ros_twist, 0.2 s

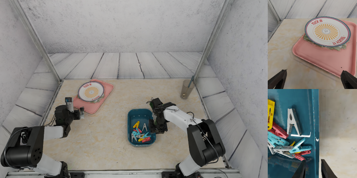R 234 -177 61, -2 17 -98, -1 -98 -17, 29. L 390 326 89, 89 5 -45, 4 -100 -2, 93. Camera -153 -57 875, 67 0 -74, -1 -100 0

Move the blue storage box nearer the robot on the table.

right_twist: {linear: {x: 0.023, y: -0.021, z: 0.121}, angular: {x: 0.03, y: 0.04, z: 0.07}}
right_gripper: {position: 0.045}
left_twist: {linear: {x: 0.000, y: 0.000, z: 0.000}, angular: {x: 0.00, y: 0.00, z: 0.00}}
left_gripper: {position: 0.094}
